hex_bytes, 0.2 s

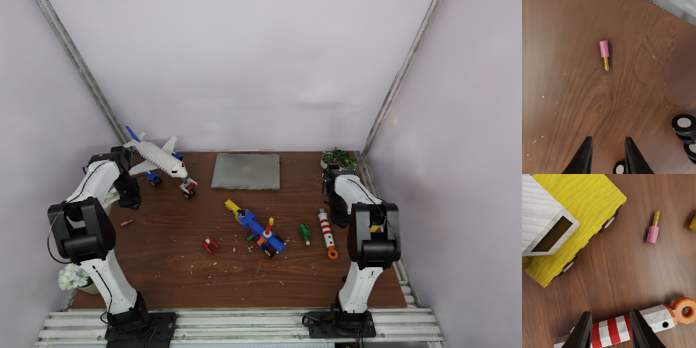R 307 821 444, 35 94 -7, -16 -1 -99, 36. L -463 785 494, -13 99 5, -37 -9 93, 32. Camera 896, 0 78 63, 100 -1 0

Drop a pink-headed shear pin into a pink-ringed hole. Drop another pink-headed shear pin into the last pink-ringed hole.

8DB8D18B67B38178B19CE92286F88B82A897765A33
